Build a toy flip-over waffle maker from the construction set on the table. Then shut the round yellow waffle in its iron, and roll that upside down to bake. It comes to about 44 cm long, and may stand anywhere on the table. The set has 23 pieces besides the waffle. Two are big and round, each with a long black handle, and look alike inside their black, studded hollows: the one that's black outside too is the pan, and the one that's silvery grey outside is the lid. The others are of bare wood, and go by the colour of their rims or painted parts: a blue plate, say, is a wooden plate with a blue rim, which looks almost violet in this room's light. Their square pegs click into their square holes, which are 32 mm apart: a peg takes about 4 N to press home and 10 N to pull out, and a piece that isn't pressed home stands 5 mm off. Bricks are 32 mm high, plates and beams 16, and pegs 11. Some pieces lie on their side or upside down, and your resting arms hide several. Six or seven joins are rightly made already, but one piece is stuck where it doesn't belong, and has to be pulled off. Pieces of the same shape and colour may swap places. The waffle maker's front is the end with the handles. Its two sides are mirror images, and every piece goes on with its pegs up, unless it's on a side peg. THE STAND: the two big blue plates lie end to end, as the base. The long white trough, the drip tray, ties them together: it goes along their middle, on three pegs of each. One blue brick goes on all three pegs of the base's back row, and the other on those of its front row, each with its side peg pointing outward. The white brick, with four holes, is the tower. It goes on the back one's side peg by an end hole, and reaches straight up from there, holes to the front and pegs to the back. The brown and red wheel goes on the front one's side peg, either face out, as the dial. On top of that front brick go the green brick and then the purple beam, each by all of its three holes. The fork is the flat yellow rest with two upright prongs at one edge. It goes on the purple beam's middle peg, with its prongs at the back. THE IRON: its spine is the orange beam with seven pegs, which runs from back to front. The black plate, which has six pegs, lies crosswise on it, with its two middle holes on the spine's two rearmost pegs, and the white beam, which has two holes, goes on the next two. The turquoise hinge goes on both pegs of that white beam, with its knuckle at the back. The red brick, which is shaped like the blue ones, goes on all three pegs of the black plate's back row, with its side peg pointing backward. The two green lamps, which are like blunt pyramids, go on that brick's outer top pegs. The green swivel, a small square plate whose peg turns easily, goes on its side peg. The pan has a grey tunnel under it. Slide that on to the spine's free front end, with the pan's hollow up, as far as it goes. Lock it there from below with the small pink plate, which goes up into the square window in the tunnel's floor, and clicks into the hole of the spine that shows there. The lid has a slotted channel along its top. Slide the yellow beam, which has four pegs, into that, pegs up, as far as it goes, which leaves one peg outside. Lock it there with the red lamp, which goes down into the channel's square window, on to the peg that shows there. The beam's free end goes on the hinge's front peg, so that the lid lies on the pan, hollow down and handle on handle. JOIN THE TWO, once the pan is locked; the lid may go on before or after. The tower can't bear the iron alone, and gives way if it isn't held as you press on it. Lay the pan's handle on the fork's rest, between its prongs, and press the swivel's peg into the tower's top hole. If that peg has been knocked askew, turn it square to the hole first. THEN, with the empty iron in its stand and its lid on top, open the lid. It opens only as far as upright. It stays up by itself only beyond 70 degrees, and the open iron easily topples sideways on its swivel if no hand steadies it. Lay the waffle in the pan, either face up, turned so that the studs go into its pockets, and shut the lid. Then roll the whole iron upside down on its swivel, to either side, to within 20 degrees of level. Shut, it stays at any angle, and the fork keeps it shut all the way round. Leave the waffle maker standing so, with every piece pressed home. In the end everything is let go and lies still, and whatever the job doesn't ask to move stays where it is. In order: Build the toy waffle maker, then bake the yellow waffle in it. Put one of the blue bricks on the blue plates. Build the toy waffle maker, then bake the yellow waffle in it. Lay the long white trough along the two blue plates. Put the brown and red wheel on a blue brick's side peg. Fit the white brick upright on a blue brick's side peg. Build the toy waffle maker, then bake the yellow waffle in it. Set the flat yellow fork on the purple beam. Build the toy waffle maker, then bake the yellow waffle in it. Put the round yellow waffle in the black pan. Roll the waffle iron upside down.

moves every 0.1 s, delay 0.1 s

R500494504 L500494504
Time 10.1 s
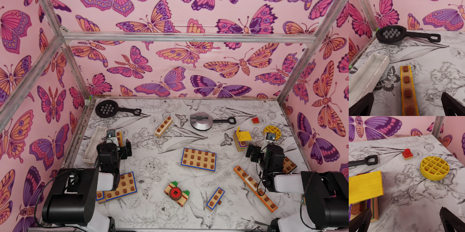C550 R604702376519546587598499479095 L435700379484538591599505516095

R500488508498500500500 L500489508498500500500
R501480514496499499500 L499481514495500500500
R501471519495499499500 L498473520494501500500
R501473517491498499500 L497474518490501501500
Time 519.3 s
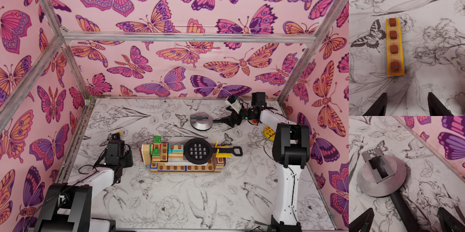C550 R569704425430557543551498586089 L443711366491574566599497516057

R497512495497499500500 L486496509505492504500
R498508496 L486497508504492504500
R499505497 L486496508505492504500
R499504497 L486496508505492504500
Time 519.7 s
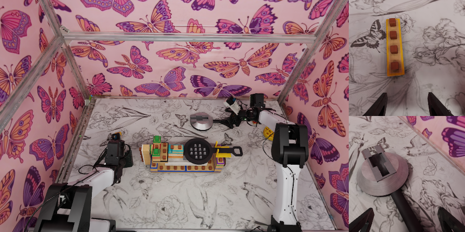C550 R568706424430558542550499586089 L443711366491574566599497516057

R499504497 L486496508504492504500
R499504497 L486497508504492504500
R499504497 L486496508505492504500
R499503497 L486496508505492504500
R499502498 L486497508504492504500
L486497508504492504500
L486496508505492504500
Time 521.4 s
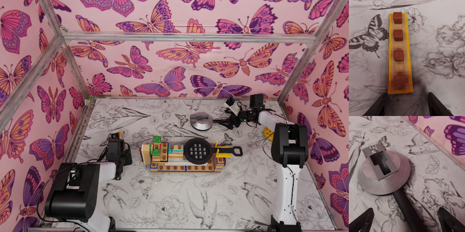C550 R568707423429558541550500587089 L440719372489575565598497520057

L485500514504493504500
L486500510503493504500
L486500509503494504500
L486500508503494504500
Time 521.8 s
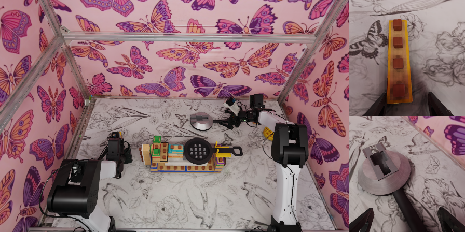C550 R568707423429558541550500587089 L439719374488573567598497520057

L486500508503494504500
L487500507503493504500
L487500507502493505500
L487500507502493505500
L487500507502494504500
L487500507502494504500
L487500507502494504500
L487500507502493505500
L487500507502493505500
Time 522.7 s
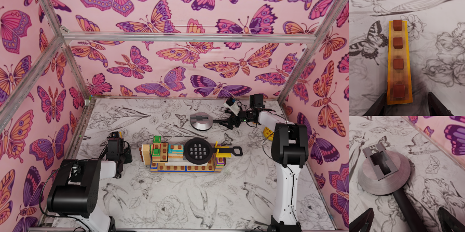C550 R568707423429558541550500587089 L439719374489573567598497520057

L488500506502494504500
L489500505502494504500
L489500504502494504500
L489500504502495504500
L489500504502495504500
L489500504502495504500
L489500504502494504500
L489500504502494504500
L489500504502494504500
L489500504502495504500
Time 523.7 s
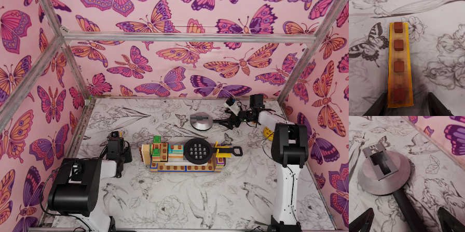C550 R568707423429558541550500587089 L439719375488573567598497521057

L489500504502495504500
L490500503501495503500
L491500502501495503500
L491500502501495503500
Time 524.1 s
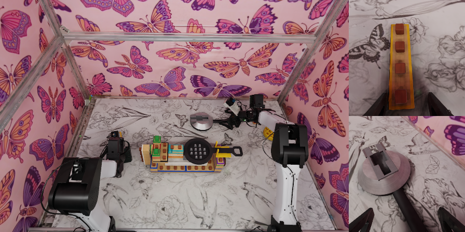C550 R568707423429558541550500587089 L438719375487572568598498521057

L491500502501495503500
L491500502501496503500
L492500502501496503500
L492500502501496503500
L492500502501496503500
L492500502501496503500
L492500502501496503500
L493500502500496502500
